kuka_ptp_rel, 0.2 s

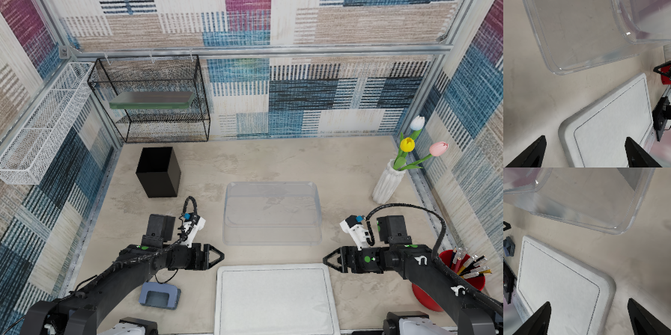R joints 0 63 23 -27 -44 1, 202 -187 63, 27 69 -67, 24 -72 -65, 72. L joints -11 67 26 -19 40 -11, 219 151 72, 24 -70 -67, -29 -71 64, 72. Camera -117 30 872, 63 0 -77, -2 -100 -2

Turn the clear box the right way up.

R: PTP_REL {A1 -2.39, A2 6.12, A3 -1.24, A4 12.17, A5 -4.62, A6 -2.53}
R: GRIP(81.5)
L: PTP_REL {A1 2.98, A2 6.67, A3 -1.57, A4 13.16, A5 4.71, A6 3.19}
L: GRIP(80.9)
